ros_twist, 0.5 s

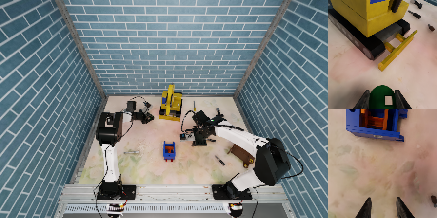R 245 -118 112, 7 28 -96, 99 8 10, 37. L 483 145 48, 36 -76 -54, -82 -53 20, 35. Camera -130 62 874, 64 -1 -77, 0 -100 1

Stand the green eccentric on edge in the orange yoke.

right_twist: {linear: {x: -0.010, y: 0.028, z: 0.033}, angular: {x: 0.30, y: -0.11, z: 0.13}}
right_gripper: {position: 0.038}
left_twist: {linear: {x: -0.094, y: -0.002, z: 0.058}, angular: {x: -0.13, y: 0.26, z: -0.14}}
left_gripper: {position: 0.024}
